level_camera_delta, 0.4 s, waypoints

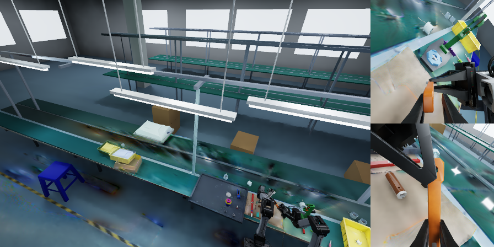R 950 1672 1017, -36 37 86, 81 -33 48, 15. L 902 1621 1044, 89 45 -9, 21 -57 -80, 25. Camera 1754, 0 54 84, 100 0 0

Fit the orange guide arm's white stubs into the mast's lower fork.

R500500500500500500485 L509513501499499502499
